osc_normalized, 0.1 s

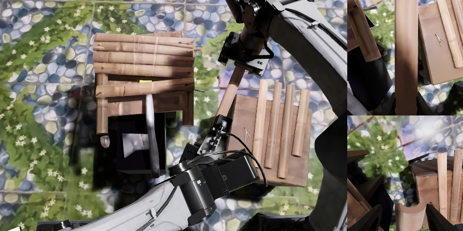R 422 -135 359, 8 -5 -100, -40 -92 2, 64. L 197 -37 345, 46 -20 -87, -41 -91 -1, 25. Camera 120 51 943, 28 -2 -96, -2 -100 1

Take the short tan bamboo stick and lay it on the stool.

[-0.001, 0.001, -0.007, 0.002, 0.007, -0.011, 0.47, 0.000, -0.003, 0.005, -0.005, -0.004, 0.004, 1.00]
